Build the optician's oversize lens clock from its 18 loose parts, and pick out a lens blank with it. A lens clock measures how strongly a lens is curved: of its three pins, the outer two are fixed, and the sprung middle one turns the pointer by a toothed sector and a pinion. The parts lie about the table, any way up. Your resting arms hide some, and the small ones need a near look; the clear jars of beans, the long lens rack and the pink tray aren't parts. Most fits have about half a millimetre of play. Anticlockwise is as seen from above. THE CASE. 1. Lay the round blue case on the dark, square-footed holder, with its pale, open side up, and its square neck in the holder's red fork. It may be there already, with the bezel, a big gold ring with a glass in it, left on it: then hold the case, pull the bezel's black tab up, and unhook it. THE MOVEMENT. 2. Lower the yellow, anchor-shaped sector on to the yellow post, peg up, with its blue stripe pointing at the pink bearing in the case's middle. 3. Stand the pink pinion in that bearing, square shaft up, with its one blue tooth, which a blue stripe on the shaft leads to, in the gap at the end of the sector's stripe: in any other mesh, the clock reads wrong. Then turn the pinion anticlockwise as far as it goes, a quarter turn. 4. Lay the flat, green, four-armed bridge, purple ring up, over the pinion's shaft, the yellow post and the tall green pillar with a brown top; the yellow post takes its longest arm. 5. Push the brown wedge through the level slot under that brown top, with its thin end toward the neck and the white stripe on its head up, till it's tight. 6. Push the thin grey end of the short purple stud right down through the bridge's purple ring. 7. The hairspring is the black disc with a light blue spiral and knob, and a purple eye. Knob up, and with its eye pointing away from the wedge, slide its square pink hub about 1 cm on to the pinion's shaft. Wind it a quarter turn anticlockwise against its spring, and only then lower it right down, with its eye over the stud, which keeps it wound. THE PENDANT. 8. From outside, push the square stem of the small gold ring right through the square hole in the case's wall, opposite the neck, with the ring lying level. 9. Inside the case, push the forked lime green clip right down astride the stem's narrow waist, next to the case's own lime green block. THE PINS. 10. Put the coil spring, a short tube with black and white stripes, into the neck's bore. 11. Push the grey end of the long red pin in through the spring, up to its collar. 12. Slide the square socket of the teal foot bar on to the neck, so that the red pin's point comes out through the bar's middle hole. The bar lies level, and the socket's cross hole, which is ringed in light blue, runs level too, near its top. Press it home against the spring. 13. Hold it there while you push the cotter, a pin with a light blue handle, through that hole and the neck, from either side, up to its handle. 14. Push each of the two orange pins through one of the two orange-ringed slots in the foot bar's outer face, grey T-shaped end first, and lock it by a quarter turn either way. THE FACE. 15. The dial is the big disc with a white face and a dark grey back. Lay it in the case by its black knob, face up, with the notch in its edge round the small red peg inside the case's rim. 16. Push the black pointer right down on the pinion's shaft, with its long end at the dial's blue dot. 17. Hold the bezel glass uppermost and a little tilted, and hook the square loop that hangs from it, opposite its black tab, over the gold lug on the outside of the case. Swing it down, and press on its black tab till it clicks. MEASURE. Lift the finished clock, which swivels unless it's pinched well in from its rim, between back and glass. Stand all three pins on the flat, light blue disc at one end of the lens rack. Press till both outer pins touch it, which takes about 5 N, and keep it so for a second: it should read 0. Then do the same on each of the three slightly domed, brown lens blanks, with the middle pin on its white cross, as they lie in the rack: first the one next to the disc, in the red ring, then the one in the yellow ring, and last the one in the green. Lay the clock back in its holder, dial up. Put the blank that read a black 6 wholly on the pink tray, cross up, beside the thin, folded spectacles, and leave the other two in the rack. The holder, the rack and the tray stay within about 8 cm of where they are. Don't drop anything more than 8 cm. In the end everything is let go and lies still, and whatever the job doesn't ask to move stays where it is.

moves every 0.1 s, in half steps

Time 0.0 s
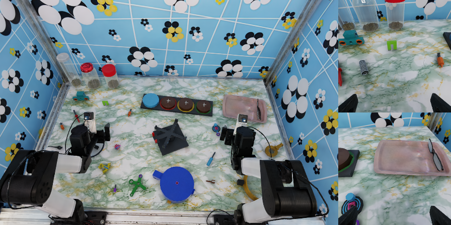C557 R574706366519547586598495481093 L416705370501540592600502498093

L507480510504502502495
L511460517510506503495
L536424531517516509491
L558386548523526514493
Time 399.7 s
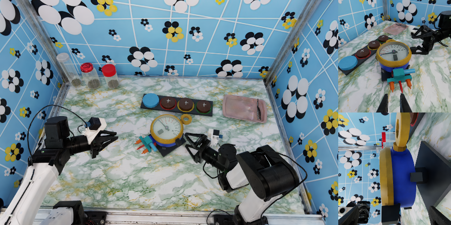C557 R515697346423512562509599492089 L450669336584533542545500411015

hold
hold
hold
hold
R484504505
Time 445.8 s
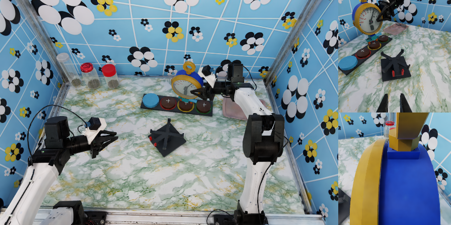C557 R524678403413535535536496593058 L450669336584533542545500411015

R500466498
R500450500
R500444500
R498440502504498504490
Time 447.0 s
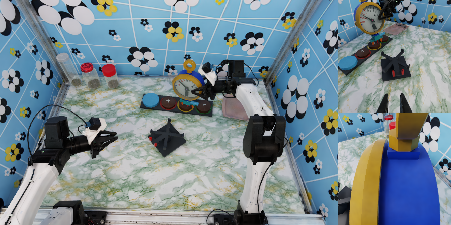C557 R525676401415542532539508592058 L450669336584533542545500411015

R493448515524494504490
R493450515524494504490
R493452513524494504490
R495458510522494504490
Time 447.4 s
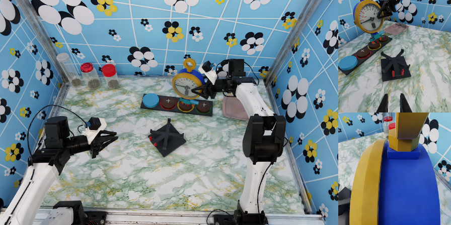C557 R525675402415541533539507592058 L450669336584533542545500411015

R495462510522494504490
R495462508520494504490
R494466506518494505490
R494470502512494505490
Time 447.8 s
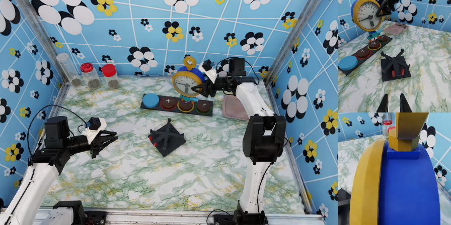C557 R525673403414539534538502593058 L450669336584533542545500411015

R494478498508496503490
R496486496
R500494496
R502496496
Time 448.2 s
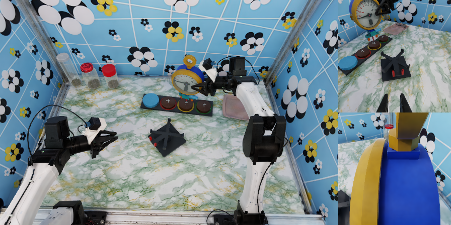C557 R524671403413536534536499593058 L450669336584533542545500411015

R502498496
R500498496
R500498496
R502498496
R502498496
R502498496
R500498496
R500498496
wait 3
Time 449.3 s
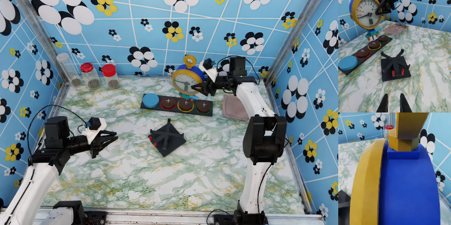C557 R524670403413536534536499593058 L450669336584533542545500411015

hold
R502506500
R502504500
hold
hold
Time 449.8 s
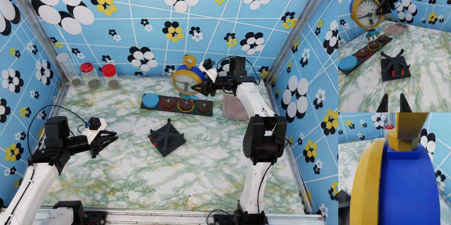C557 R524670403413536534536499593058 L450669336584533542545500411015

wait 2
R518500497500504500490
R536502493500506502490
R559500489500510502490
R580494492504514504490
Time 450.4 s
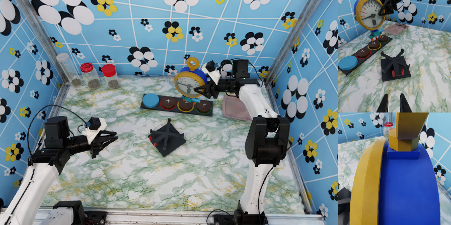C557 R529672401415538536540503592058 L450669336584533542545500411015

R582488492506512504490
R570486493508510503490
R550484492508504505490
R525490492506500506490
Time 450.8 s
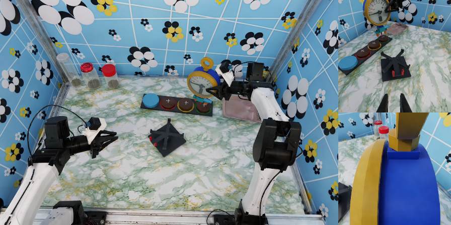C557 R542671400418538544548502588058 L450669336584533542545500411015

R517494493506498506490
R516496495506496506490
R520494494506498506490
R522494496508498505490
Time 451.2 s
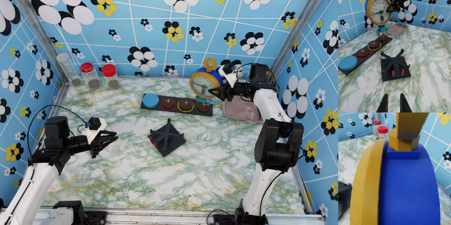C557 R544672399419537545549502587058 L450669336584533542545500411015

R520494494506498506490
R512498495506496506490
R506502498506496504490
R502506498506496504490
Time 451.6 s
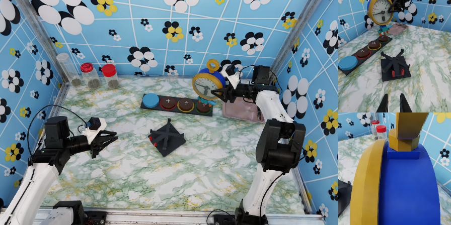C557 R547673398419537546550503587058 L450669336584533542545500411015

R500502498506496504490
R500498500506496504490
R502492500508496503490
R500490500508496503490
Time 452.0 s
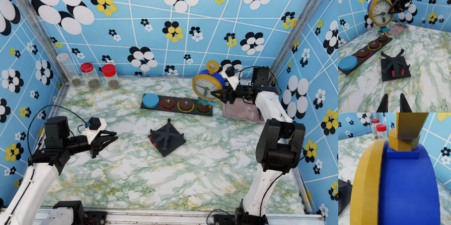C557 R547674398419537546550502587058 L450669336584533542545500411015

R500490500506496504490
R500490500506496504490
R502492500504496504490
R500494500504496504490
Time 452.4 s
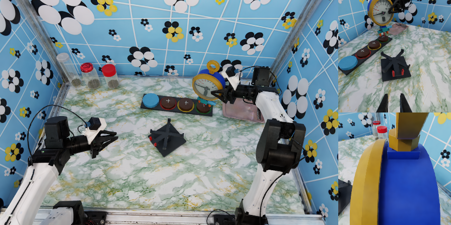C557 R547674398418535546549501587058 L450669336584533542545500411015

hold
hold
hold
R500504502
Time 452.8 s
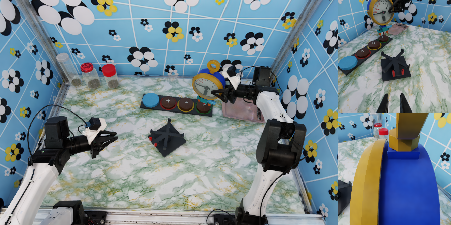C557 R547673398417533545548500588058 L450669336584533542545500411015

R500504502
R500504502
R500504502
R500504502
R500504502
R498512504498502496490
R494518504495502492490
R494526504496502494490
R498532506496502494490
R498532506496504494490
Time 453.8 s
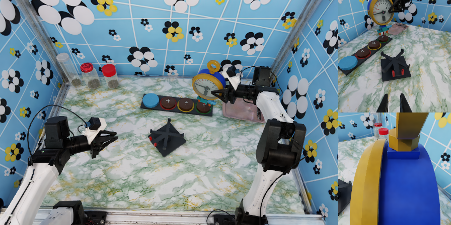C557 R547673398417534545548500588058 L450669336584533542545500411015

R498538506496504494490
R498544506494504494490
R498548504494504494490
R498552504492504495490
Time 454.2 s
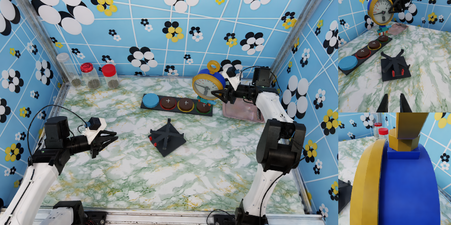C557 R547673398417533545548499588058 L450669336584533542545500411015

R498556504492504495490
R498554506492504495490
R498550506494504494490
R498548506492504495490
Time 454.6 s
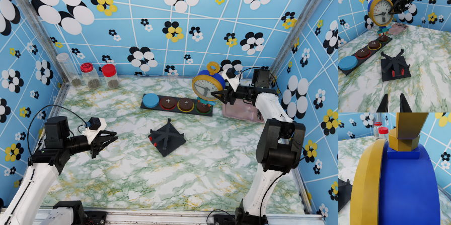C557 R547674398417533545548498588058 L450669336584533542545500411015

R498546504492504495490
R498544504492504495490
R498544504492504495490
R498540504492504497490
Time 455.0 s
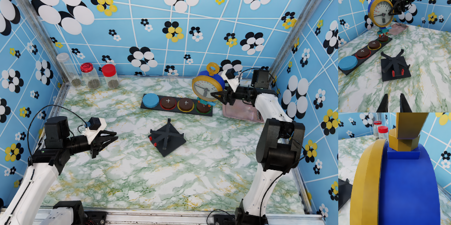C557 R546676398417533546548498588058 L450669336584533542545500411015

R500536504492504497490
R500534502492504497490
R502534502490504497490
R504534502490504497490
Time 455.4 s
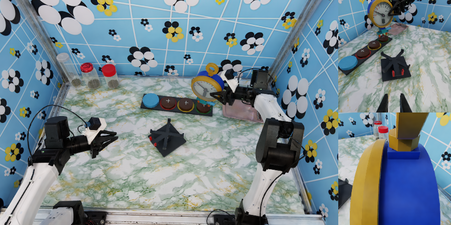C557 R546677398417533545547497588058 L450669336584533542545500411015

R504530500490504497490
R504520498492504497490
R506514498494504496490
R506512498494504496490
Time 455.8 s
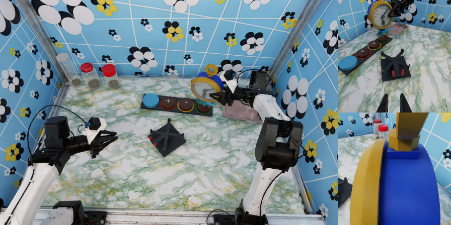C557 R546678399417534545547498588058 L450669336584533542545500411015

R504512496494504496490
R506512496494504496490
R504512498494504498490
R504512498494504498490
R504512498494504498490
R504510498494502498490
R504510500494502498490
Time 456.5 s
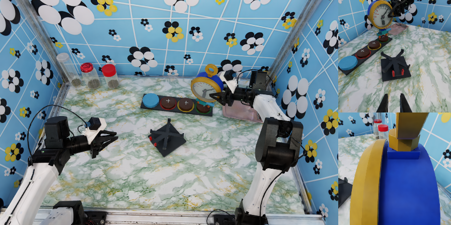C557 R546678399417534545547498588058 L450669336584533542545500411015

R504510500494502498490
R504510500494502498490
R504510500494502498490
R504510500494502498490
R504510500494502498490
R504510500494502498490
R504510500494502498490
R502512500492502495490
R498512502491504493490
R498512502491504493490
R500512502492502497490
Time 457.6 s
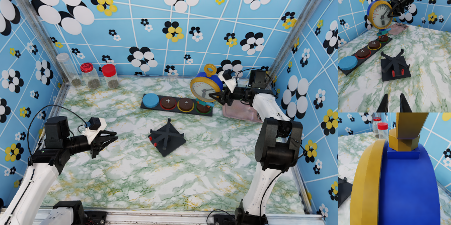C557 R545678399418536545548498588058 L450669336584533542545500411015

R502514502494502496490
R504514502494502498490
R504514502494502498490
R504514502494502498490
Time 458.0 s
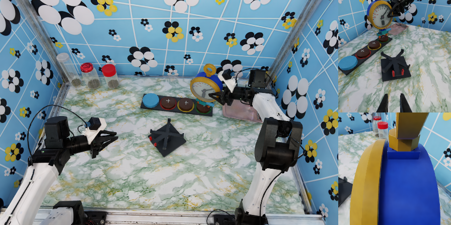C557 R545678399419537545547497588058 L450669336584533542545500411015

R504514502494502498490
R504512502
R504514500
R502514500
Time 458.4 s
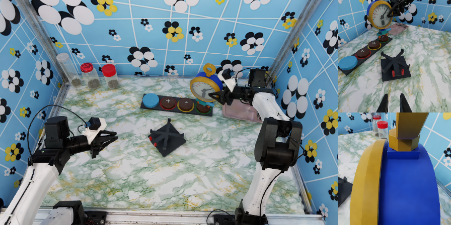C557 R545678399419537545547498588058 L450669336584533542545500411015

R502512500
R502512500
R502512500
R500512498
R500512498
R502512498
R502512500
R502512498
R500512498
R502512498
R502512498
R502512498
R500512498
R500498498
R500482498
R502464500
R500448498
R500442496
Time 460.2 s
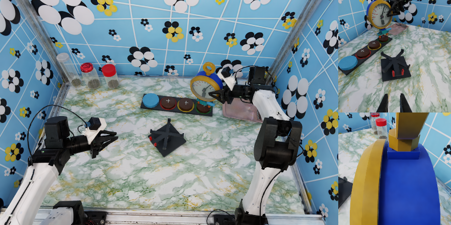C557 R545677399420541544549500587058 L450669336584533542545500411015

R500436494504498504490
R498438494509496507490
R498442496511496507490
R496442496513494509490
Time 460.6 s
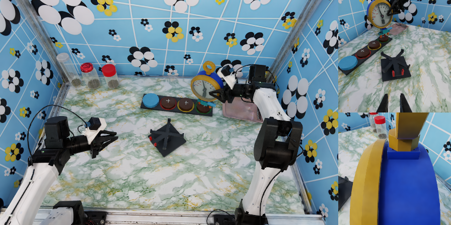C557 R545676399422544544550503587058 L450669336584533542545500411015

R496442496513494509490
R496444496513494509490
R496444498515494509490
R496444498515494509490
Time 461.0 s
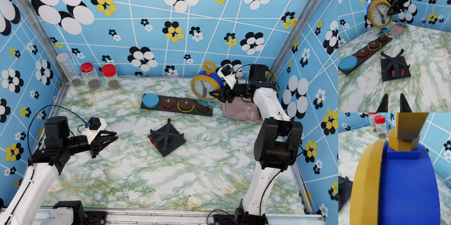C557 R545676399422544544550503586058 L450669336584533542545500411015

R496446498515494509490
R496448498515494507490
R494450500515494507490
R490450501517494507490
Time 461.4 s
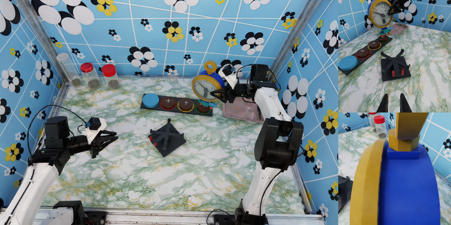C557 R547676399422544544551505586058 L450669336584533542545500411015

R488452501517494507490
R488454501516494505490
R488458501516494505490
R488464501514494505490
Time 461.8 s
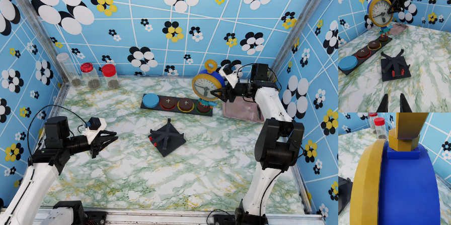C557 R546674399421543544551504586058 L450669336584533542545500411015

R490468501514494505490
R490474501512494503490
R492484501508496501490
R496496500
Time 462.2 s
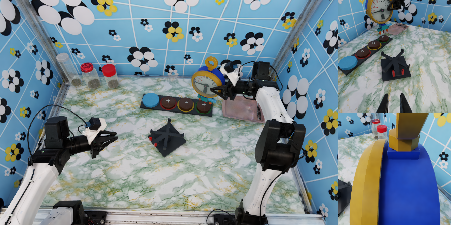C557 R546670399420539545549500587058 L450669336584533542545500411015

R500504500
R502506500
R500506500
R500508500
R500506500
R502506500
R502506500
R502506500
R500506500
R482494495488506505490
R463480491481510509490
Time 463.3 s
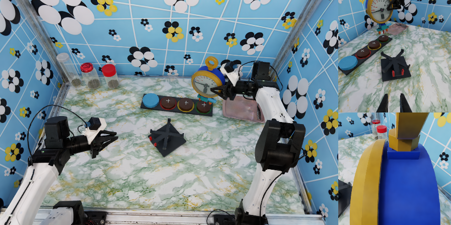C557 R545670399420539545550502587058 L450669336584533542545500411015

R432458481465520519490
R410436475458526523490
R403428467454532530490
R409428469452538534490
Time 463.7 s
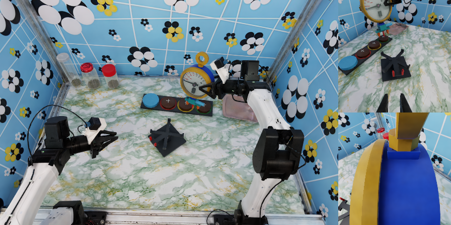C557 R530662392418538543554525581058 L450669336584533542545500411015

R423448470449542538490
R432464475447544540490
R438480475449544542490
R440484474451544544490
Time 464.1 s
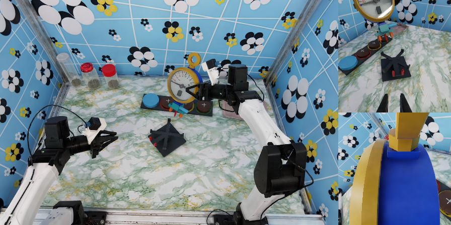C557 R517658382417536543556555562058 L450669336584533542545500411015

R446486472455544546490
R450484472462542549490
R458486471466540553490
R462488473468540555490
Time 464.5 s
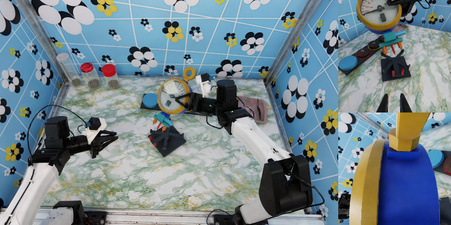C557 R507663369416532544549580535058 L450669336584533542545500411015

R466492473470538556490
R470490472472536558490
R476490470472534560490
R480486471475534562490
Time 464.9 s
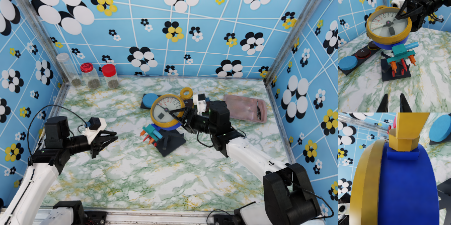C557 R501670359415526545535593511058 L450669336584533542545500411015

R488486479482530560490
R493488488488528555490
R501488510499526544490
R504490524509524533490
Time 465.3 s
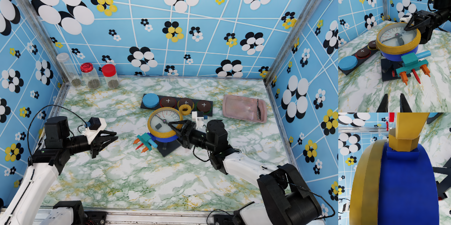C557 R498678349413517546514599491058 L450669336584533542545500411015

R505502536514522523490
R507514536515522517490
R507518534517520513490
R506516532517518513490
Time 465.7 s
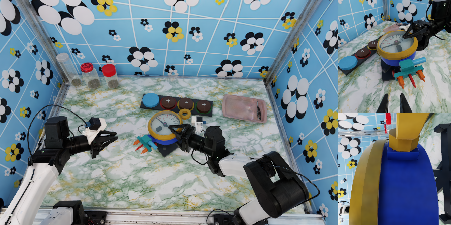C557 R498686350414515548510599489058 L450669336584533542545500411015

R506506530519518511490
R506500530519518511490
R506494528519518511490
R506496530519518511490
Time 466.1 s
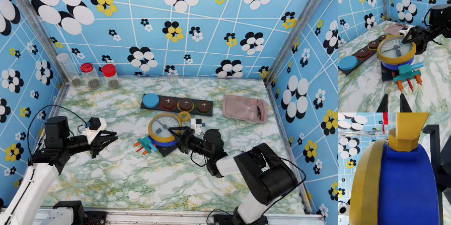C557 R498691350413513548509599490058 L450669336584533542545500411015

R508490527517518509490
R508486525515518509490
R510478525515518509490
R510480525513518507490
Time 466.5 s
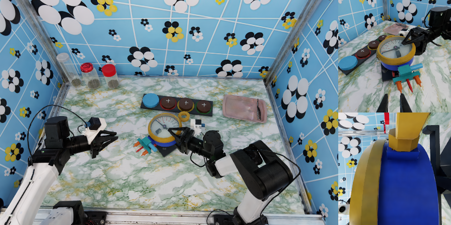C557 R498691350413511549508599492058 L450669336584533542545500411015

R510484525513518507490
R510486525510518505490
R510486523510516505490
R509484519508514505490
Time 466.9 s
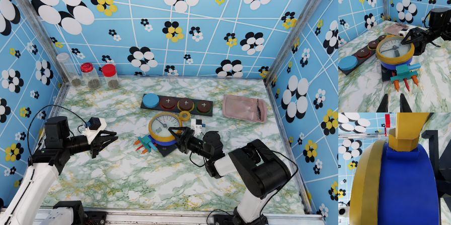C557 R498692351415510551508599493058 L450669336584533542545500411015

R507482515510510505490
R505484512508508503490
R502488506506504504490
R500494502
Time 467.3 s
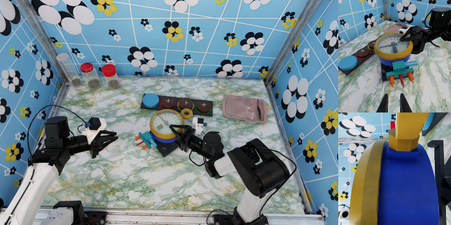C557 R499689354417506556505600497058 L450669336584533542545500411015

hold
hold
R498504498
R498504498
R500504498
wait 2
R500512498
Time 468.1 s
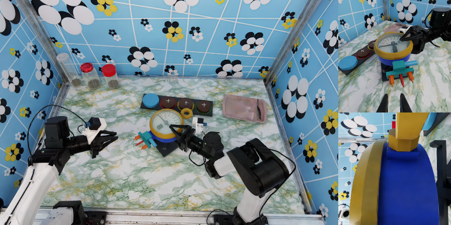C557 R499689354417505556504600497058 L450669336584533542545500411015

R500518498498498498490
R500522498
R500514498
R500506498
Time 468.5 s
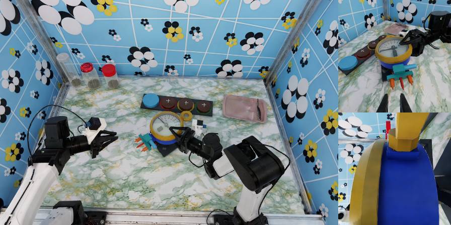C557 R499693353417508556506600494058 L450669336584533542545500411015

R498504498
R498504498506498502490
R498506498
hold
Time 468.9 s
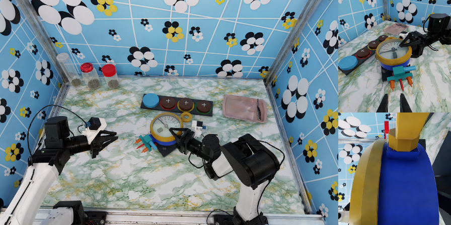C557 R499696353417508555506600494058 L450669336584533542545500411015

R500494498
R500490498
R500490498
R500492498
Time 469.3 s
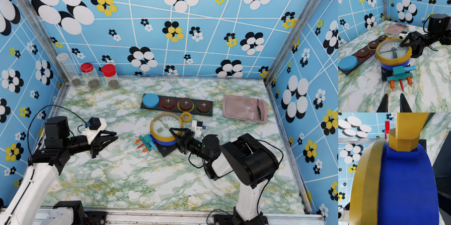C557 R499696353417507556506600495058 L450669336584533542545500411015

R500494498
R500494498
R500496498
hold
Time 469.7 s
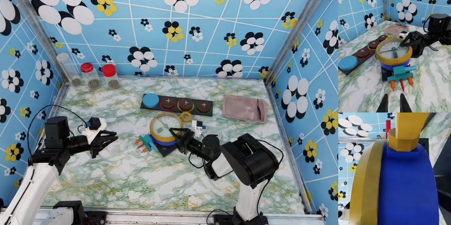C557 R499695353417507555505600496058 L450669336584533542545500411015

hold
hold
hold
hold
